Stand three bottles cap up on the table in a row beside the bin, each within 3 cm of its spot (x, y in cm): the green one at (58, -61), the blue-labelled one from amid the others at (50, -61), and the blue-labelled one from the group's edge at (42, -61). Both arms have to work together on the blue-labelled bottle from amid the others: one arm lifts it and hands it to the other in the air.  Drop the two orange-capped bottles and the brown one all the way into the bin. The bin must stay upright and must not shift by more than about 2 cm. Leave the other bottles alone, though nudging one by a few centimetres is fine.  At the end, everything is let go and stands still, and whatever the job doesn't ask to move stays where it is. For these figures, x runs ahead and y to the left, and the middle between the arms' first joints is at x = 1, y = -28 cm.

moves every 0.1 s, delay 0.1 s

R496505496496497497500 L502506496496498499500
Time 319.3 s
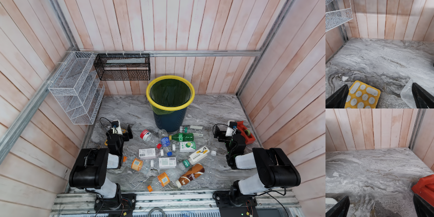C550 R597696380506522597600499494092 L438696379490522597599496511091

R491511491492495494500 L503511493492496498500
R481515480486488488500 L511516484486493497500
R473518471482483483500 L517516477482491495500
R464518462480477479500 L525511471480490494500
R461522457478474476500 L527510467478489494500
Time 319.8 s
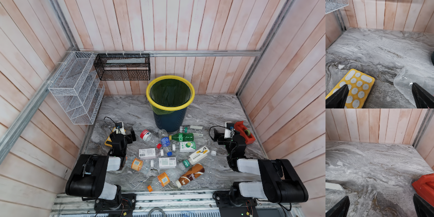C550 R593696375500530595599488504092 L444700374489535593599494514091

R459524452477472474494 L531507465478488493494
R459525449476471473494 L531505463477488493494
R460521447476469472492 L532506460475487493488
R462513447477469470495 L531505458475486494488
R464506444478467469500 L533503454474485495488
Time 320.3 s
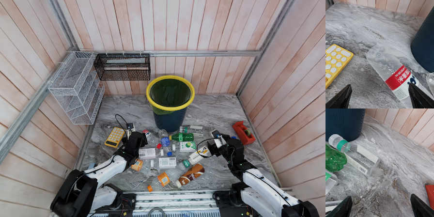C550 R578698360481548586586465538084 L462699365491554583597488519082

R465503441479465467500 L533502451473484496488
R468503439479464466500 L539504448468485498488
R470501439480464466500 L544504445465487500488
R472501439480464466500 L551505447459492500488
R474502440481464465500 L556507449454497498488
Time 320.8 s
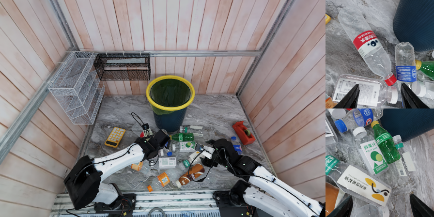C550 R556693337463574556534454582082 L490695351494580559594485530056

R476502443483464465500 L547510463453502500491
R478502445484463465500 L538513474454507501500
R480505452486464467500 L523515487462506503500
R482508457487465468500 L511516497470505504500
R488512468489472473500 L499516493480504504500
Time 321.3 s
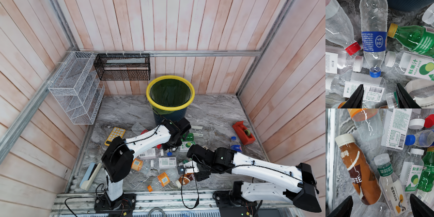C550 R540694317479595524471471591082 L514698348501598519595493532045

R493516476490478477500 L492515487486503504500
R503516485493487484500 L489510483490503504500
R507515489495492490500 L489508485492502505500
R508508492496496495500 L489506487494501505500
R509505492496497496500 L489505488494501505500
